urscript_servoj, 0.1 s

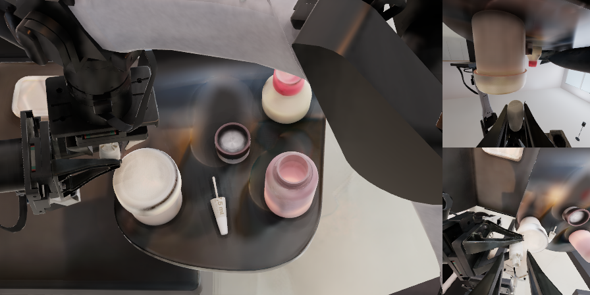R joints 42 118 93 -59 -6 49, 296 65 756, 1 15 -99, -11 -98 -15, 33. L joints 1 133 70 -66 77 -52, 298 70 725, -13 -97 -18, 99 -12 -3, 22. Camera -5 9 1328, 40 -9 -91, -32 -95 -5
servoj([0.7402, 2.0525, 1.6159, -1.0305, -0.1001, 0.8550]) # right
rq_move(164) # right
servoj([0.0230, 2.3203, 1.2241, -1.1513, 1.3474, -0.9074]) # left
rq_move(194) # left

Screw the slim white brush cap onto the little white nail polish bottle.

servoj([0.7354, 2.0328, 1.6369, -1.0555, -0.1027, 0.8525]) # right
rq_move(162) # right
servoj([0.0233, 2.3209, 1.2250, -1.1461, 1.3573, -0.9039]) # left
rq_move(255) # left
